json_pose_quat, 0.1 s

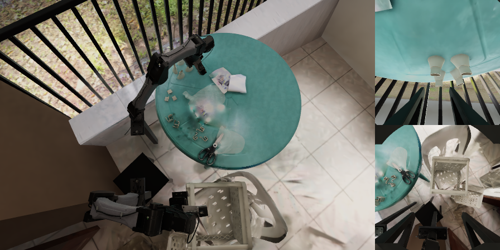R 275 -268 314, 44 3 -90, 3 -100 -2, 92. L 350 541 109, -17 28 -94, -82 -58 -3, 48. Camera 279 -166 1180, 2 27 -96, 100 -7 0
{"right": {"position": [0.275, -0.268, 0.314], "rotation": [0.012, -0.974, -0.012, -0.228], "gripper": 0.092}, "left": {"position": [0.350, 0.541, 0.109], "rotation": [0.089, -0.877, 0.451, 0.140], "gripper": 0.048}}

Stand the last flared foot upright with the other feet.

{"right": {"position": [0.274, -0.268, 0.314], "rotation": [0.013, -0.973, -0.011, -0.228]}, "left": {"position": [0.340, 0.517, 0.143], "rotation": [0.037, -0.913, 0.406, 0.024]}}
